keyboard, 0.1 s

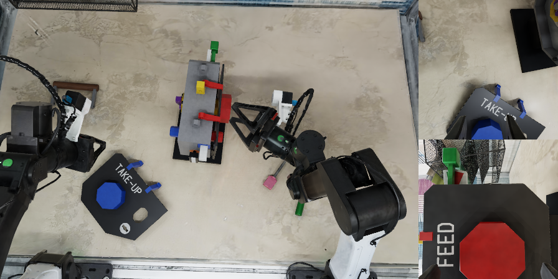R 72 872 334, -83 -1 56, 0 100 1, 93. L -240 823 249, 35 84 42, 93 -24 -28, 33. Camera 1002, 1 95 30, 100 -1 0

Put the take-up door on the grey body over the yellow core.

L> d5 f7 s9 k2 q3 j1 x1
